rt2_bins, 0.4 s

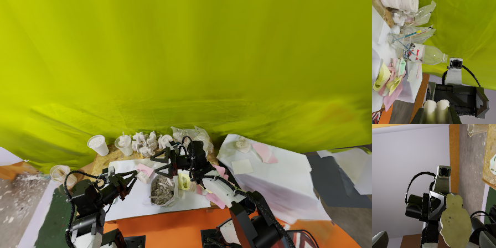R 250 51 262, -1 100 -4, -12 -4 -99, 91. L 228 142 229, 68 -71 -19, 23 -3 97, 24. Camera -55 -58 862, 65 -4 -76, -7 -100 -1

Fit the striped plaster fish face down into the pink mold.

0 128 128 128 128 128 128 6 128 127 135 117 122 135 208
